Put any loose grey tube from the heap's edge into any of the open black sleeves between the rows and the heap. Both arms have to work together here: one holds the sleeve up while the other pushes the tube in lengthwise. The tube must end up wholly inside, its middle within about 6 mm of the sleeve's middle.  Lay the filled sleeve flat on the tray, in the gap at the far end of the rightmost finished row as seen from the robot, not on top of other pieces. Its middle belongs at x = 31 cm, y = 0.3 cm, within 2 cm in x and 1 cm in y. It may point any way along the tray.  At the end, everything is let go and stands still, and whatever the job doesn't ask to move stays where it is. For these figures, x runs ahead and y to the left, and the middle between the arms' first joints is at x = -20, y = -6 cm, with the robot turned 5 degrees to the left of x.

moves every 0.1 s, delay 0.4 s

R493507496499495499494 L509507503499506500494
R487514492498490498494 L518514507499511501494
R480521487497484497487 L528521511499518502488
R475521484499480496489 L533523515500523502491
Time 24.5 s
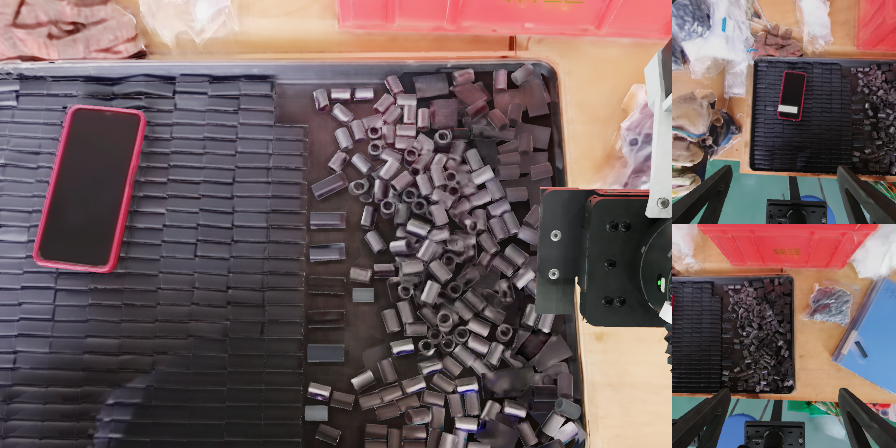C573 R539626287499589546600502498094 L426624288499588548600500500094

R480512488501484496494 L525514514502519502500
R479512489501483497490 L527513516503520501492
R478514490501482497490 L532516518503522500492
R482514490500484497494 L529516516502519499495
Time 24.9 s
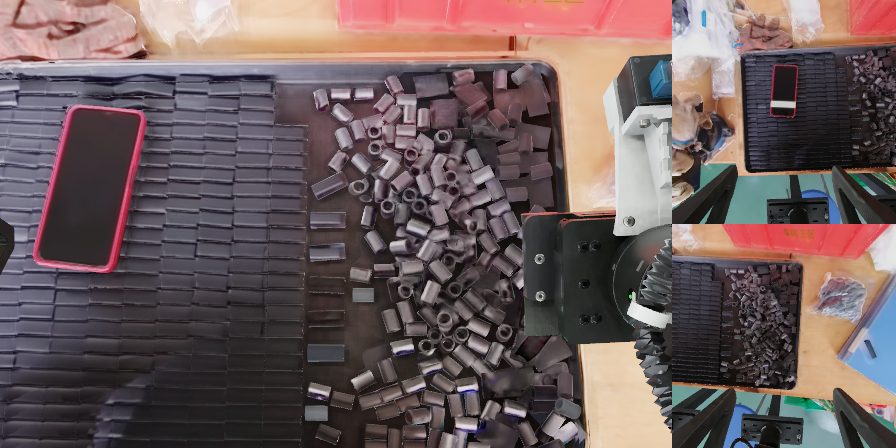C573 R535633284496591541600501507082 L432630288504590543599501490082

R480515488500483497490 L531519517501521499491
R478516488501482497490 L533519518501522499491
R481514489501484497495 L530516515501520499495
R481515488500484497490 L533519515501521499491
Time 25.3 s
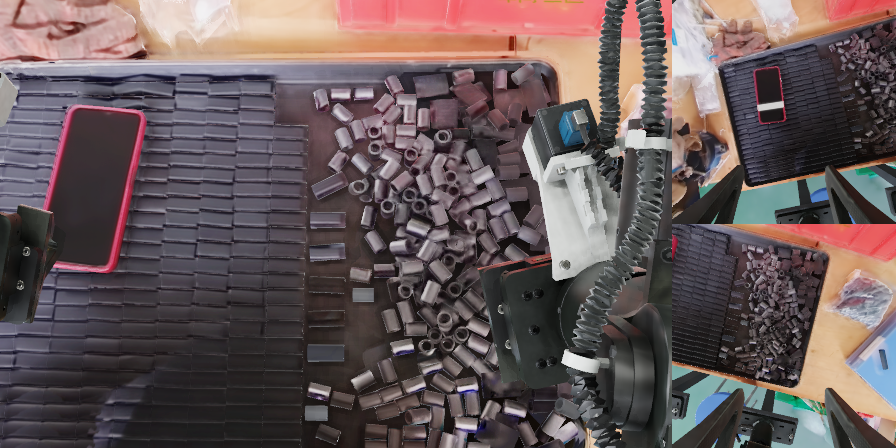C573 R529638281492592538598499522070 L439634291508590542597503474073

R480517489500483497490 L534520515501522499491
R483515490500485497494 L531517513501520499500
R482517488500484497490 L533520514500521498491
R481517488500483496490 L535521514500523498492
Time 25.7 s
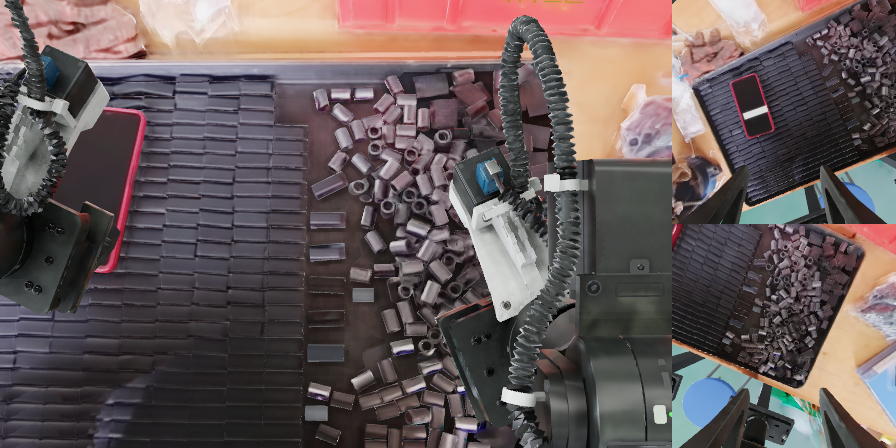C573 R522645276488594532591498540059 L448642295515591538589504455062

R484514489500485497495 L531518511500520498500
R483516488500484497490 L534521511500522498491
R482519488500483496490 L535522512500523498491
R484516488500485496494 L531518510500520498495
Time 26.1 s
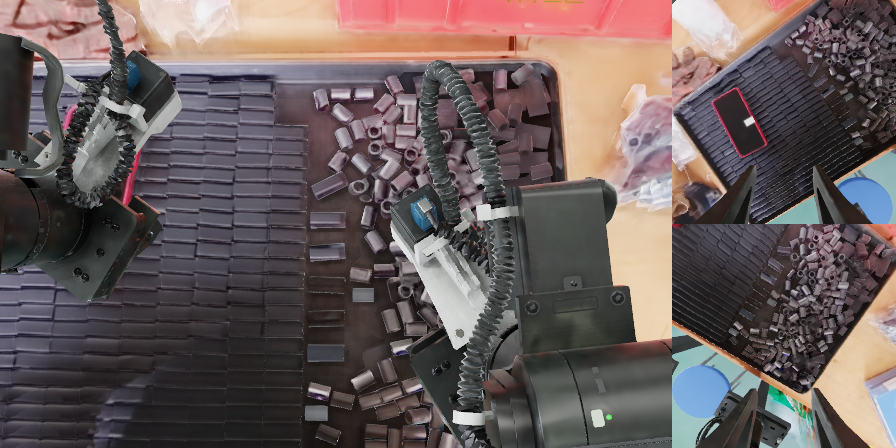C573 R515651273485595527583497555045 L456648298520592533579504439049

R484517488500485496485 L534520511499521498487
R483518489500484496486 L536519512499523498487
R486517490499486497492 L532515511500520497493
R485519489499485496500 L535514513501522497500
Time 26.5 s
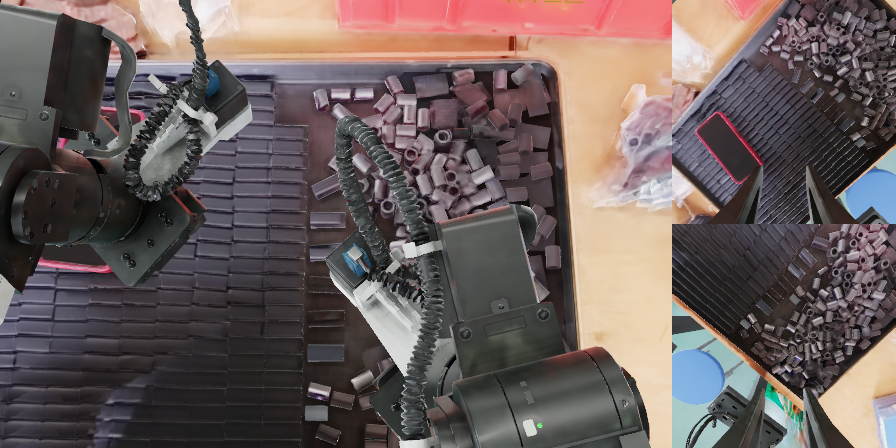C573 R508658269483596521572498569033 L464655301525593527566504425039

R483522489498484496500 L536512514502523497500
R485521490498485496500 L533508513502520496500
R486525490497484496500 L534514513501522496500
R487527491498483496500 L534518511500523497500
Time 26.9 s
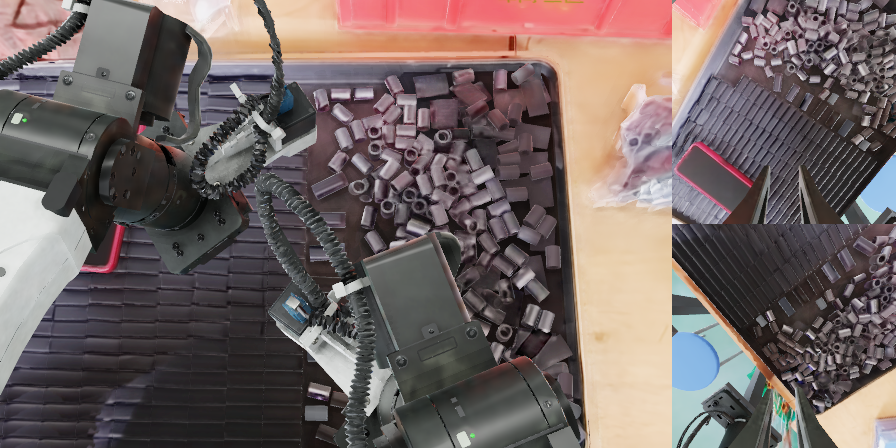C573 R503663265483597517560497580019 L472664303527595518551501414026

R488524491498485496500 L530514511500520497500
R491526493498485496500 L527519507499521497500
R494525497498486497500 L522520505499520496500
R496527496498485496500 L520520505499520496500
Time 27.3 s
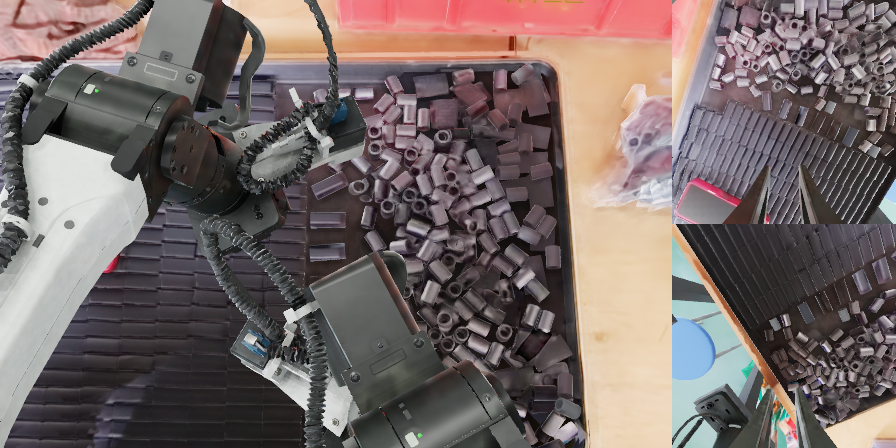C573 R497670262483598511547498588019 L480670307529595512535501406026

R497519497498489497500 L518514502499516496500
R498516497499491498500 L515511501500512496500
R500514498499494499500 L513508500500509495500
R502516497499494498500 L511510500500508495500
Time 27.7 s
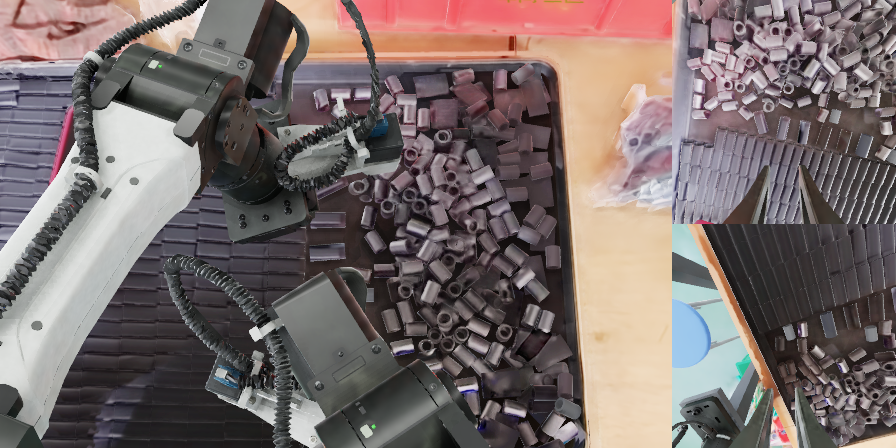C573 R494678260485599506534499594019 L485678309529595505518500402026

R502515496498495498500 L510513498498507496500
R502513497498496498500 L508515495497506497500
R502512497498497498500 L507516493496505497500
R502512496498497498500 L507516492496505497500
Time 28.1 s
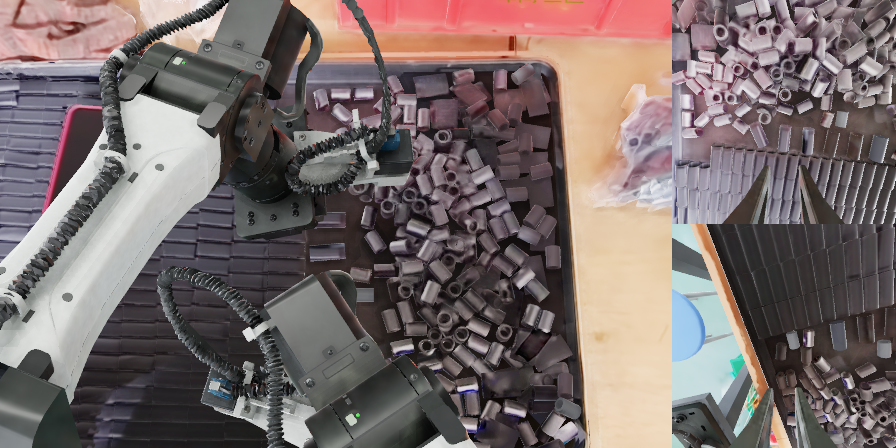C573 R493683260486599505526499596019 L487681310530595504508501400026

R503512495498497498500 L507517492496505497500
R503510495498497498500 L507515492495505497500
R503507495498498498500 L507512492495504497500
R503505495498498498500 L507509492495504497500
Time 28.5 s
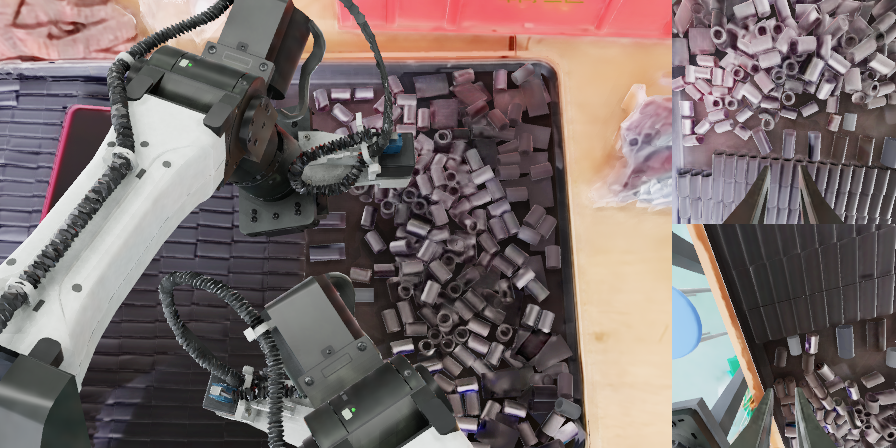C573 R493686260486599504524499597019 L488684311531595504505503400026

R503504495498498498500 L507506492496503497500
R503504494498498498500 L507506492496503497500
R504504494497499498500 L507506492496503497500
R503504494498499498500 L506506492496503497500
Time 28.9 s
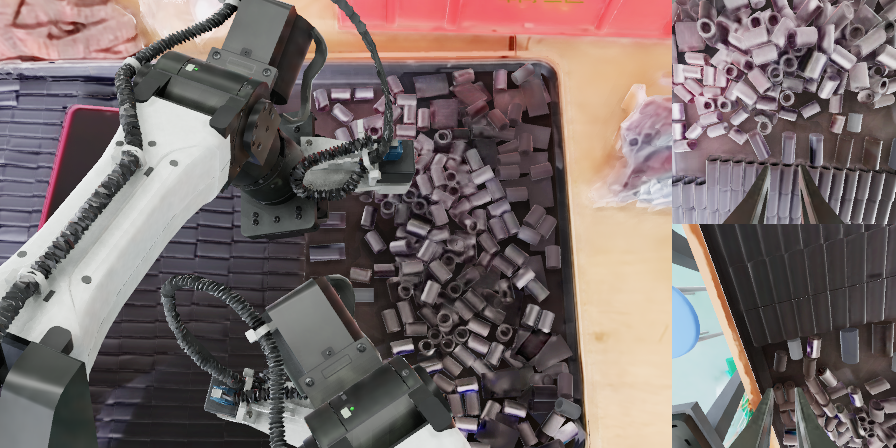C573 R493688261486599504522499597019 L488686311530595503503502400026

R503502496 L504504494497502498500
R502501497 L502502495
L500501497
hold
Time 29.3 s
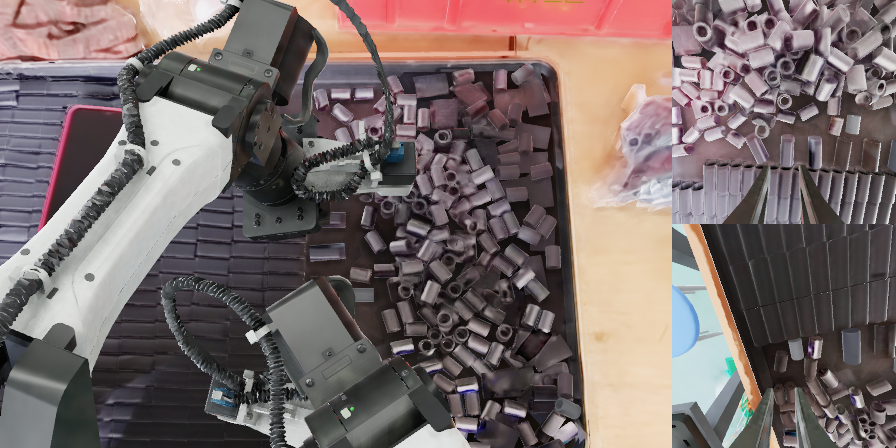C573 R493689260486599504522499598019 L489687311532595502502501400026

hold
hold
hold
R500502499 L499502502
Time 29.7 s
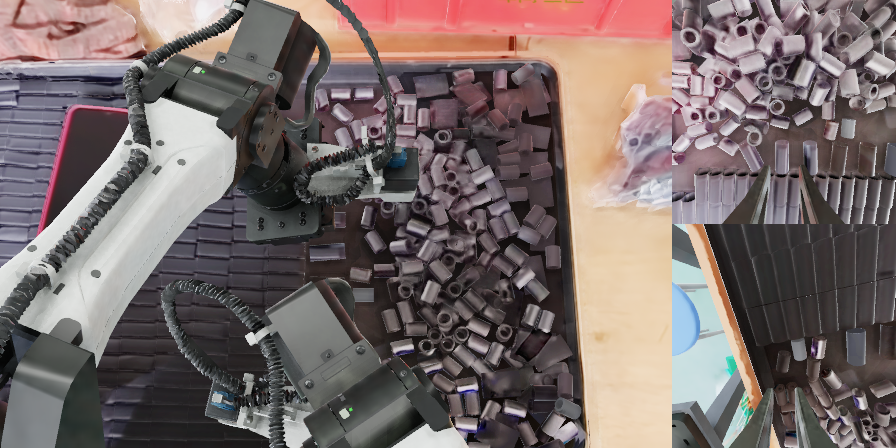C573 R493689260487599503521500598019 L490688310533594499500499400026

R499505499499498500500 L499505503
R499506499 L499505503
R498507501 L498508503
R497507502 L498509503
R496507503501498501500 L498510504
R496508504 L498510504
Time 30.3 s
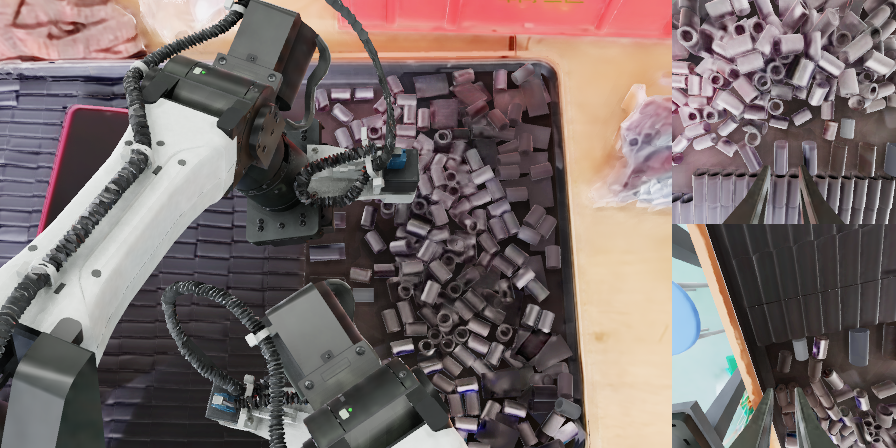C573 R493690259487599502520500598019 L490688310533594499500499400026

R496508504 L498510503
R497509504 L498510503
R497509503 L498510503
R497509503 L498511504
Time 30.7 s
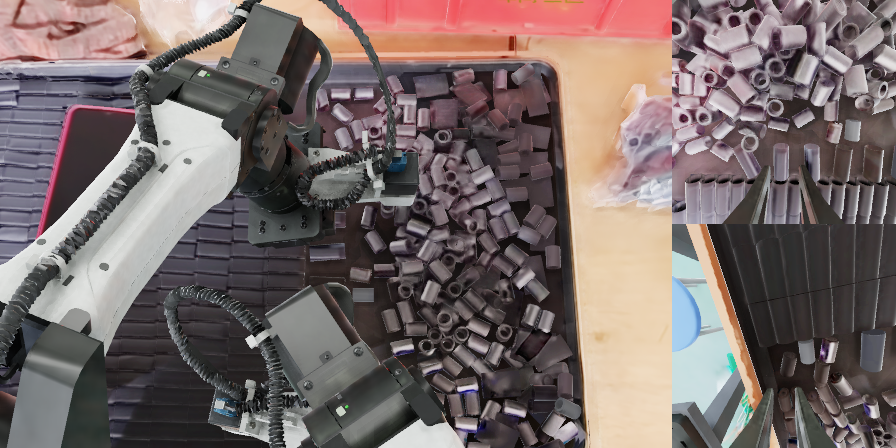C573 R494692259488599501519502598019 L490691310533594498500498400026

R498507502 L498508503
R498506501 L498506503
R498505500 L498505503
R498504500 L498504503
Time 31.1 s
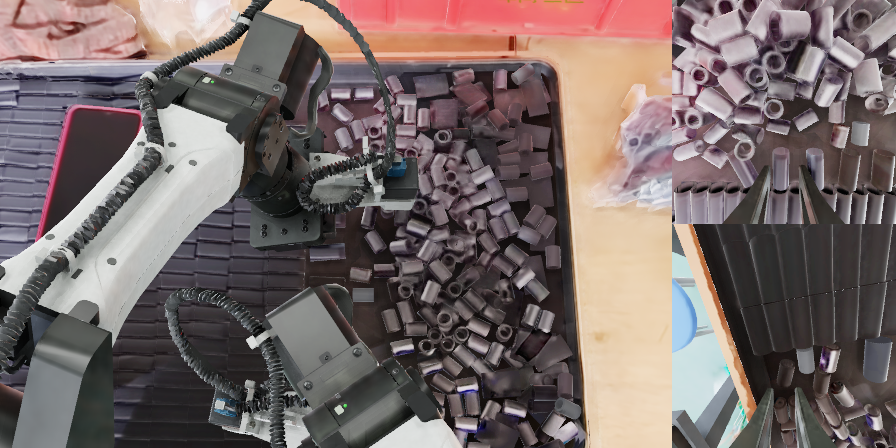C573 R493694259488599502518501598019 L490694310533594498500498400026

R498503500 L498504503
R499503499 L498503502
R499502499 L498502502
R499502499 L498502502
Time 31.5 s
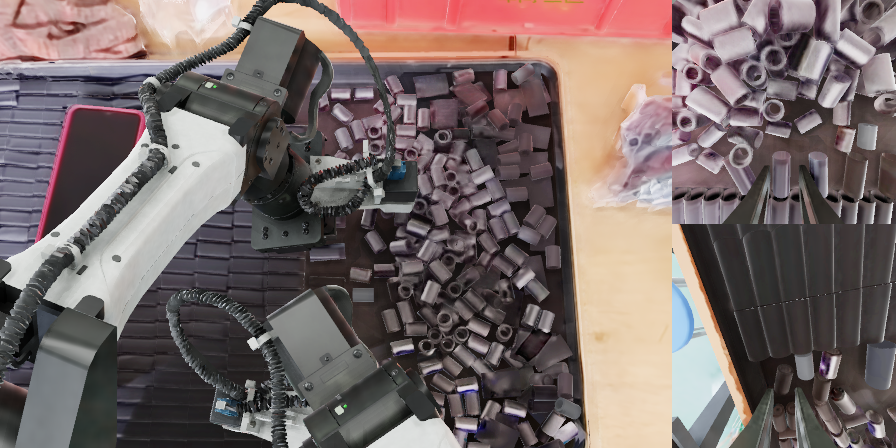C573 R493696260488599502518500598019 L490695310533594499500498400026

R499502499 L498501502
R499501499 L498501502
L499501501
hold
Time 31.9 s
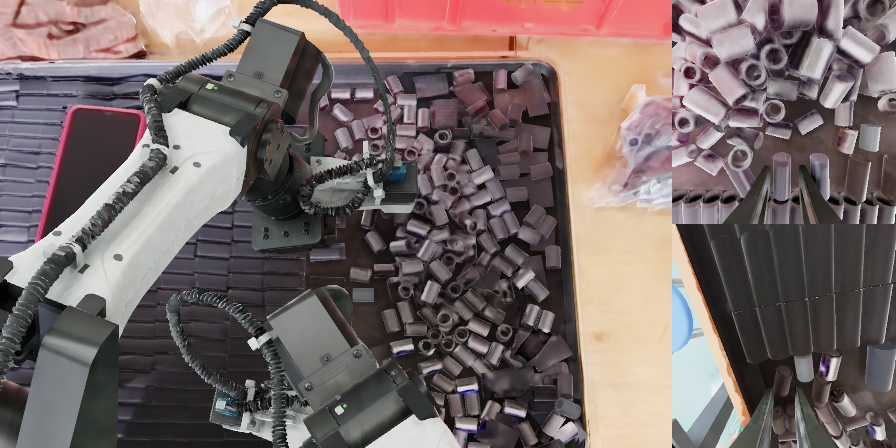C573 R493696260488599503518500598019 L490696310533594499500499400026

hold
hold
hold
hold
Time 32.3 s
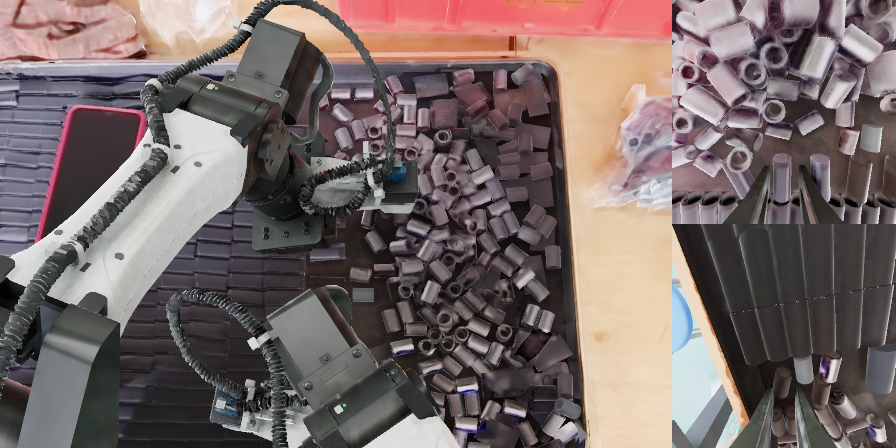C573 R493696260488599503518500598019 L490696310533594498500498400026

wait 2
R499500499500500500481 L499500501500500500475
R499500499500500500481 L499500501500500500475
R500500500500500500490 L499500501500500500486
R500500500500500500490 L499500501500500500486
R500500500500500500490 L499500501500500500486
R500486500 L499492501
R500472500 L499484501
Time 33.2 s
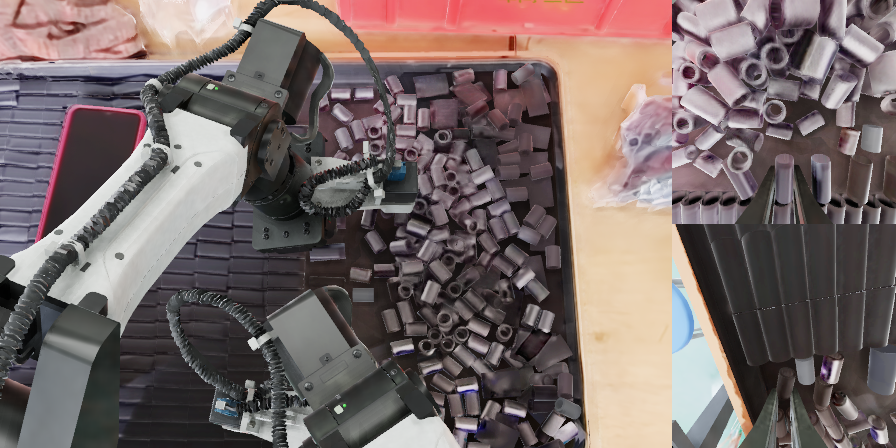C573 R493696260487599502518500598011 L490696310533594499500499400015

R500456502506499501490 L500471502501498500490
R499443506514498503490 L500459502501497500490
R501442514521497504490 L497451503503492501490
R505447520525497502490 L494446503504488501490
R508458532527497501490 L490442506505484502490
R508463541529496500490 L488438511507482502490
R508468551531496501490 L485439514508481502490
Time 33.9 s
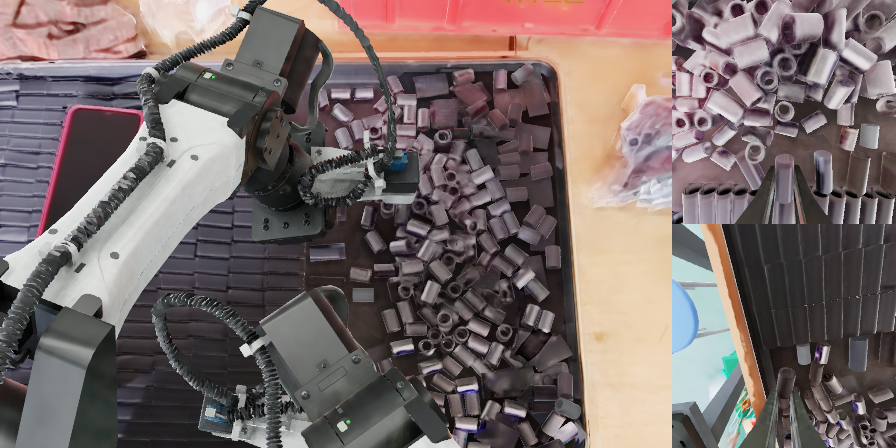C573 R491686259483598506515496599011 L490693312534594500500499400015

R507470559534496503490 L482442514508480503490
R506472563536496504490 L480444513507480503490
R505474563537495504490 L481443514507480503490
R504471564538494505490 L482445512507483502490
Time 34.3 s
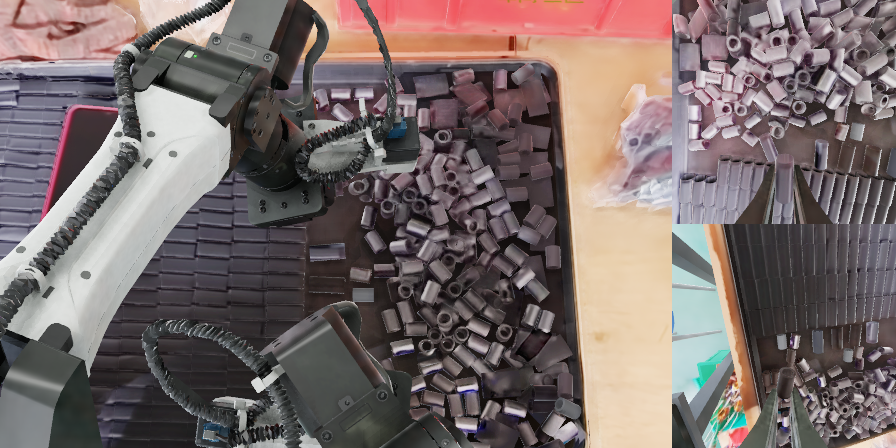C573 R493677263480595523511478597011 L489682315533594506511503401015

R503467566539494505490 L482448510506485502490
R501463567540494506490 L484455506505489502490
R498460566541493507490 L486460503503492502490
R498460565540493508490 L489470499502494502490
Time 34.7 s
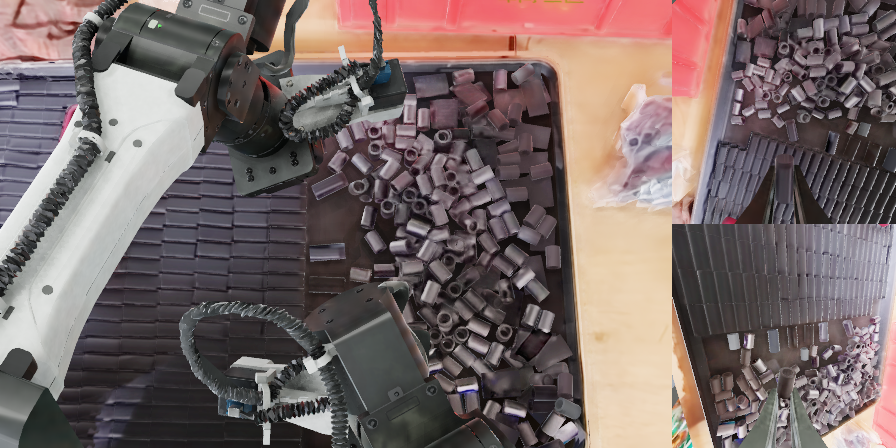C573 R496676276477587543507457590011 L486672321530594516525508404015

R499460564540493507490 L492479496501495502490
R499456564541493507490 L493487495500495502490
R499452564543493507490 L494487495501496502490
R500449562544493508490 L494487497501496502490
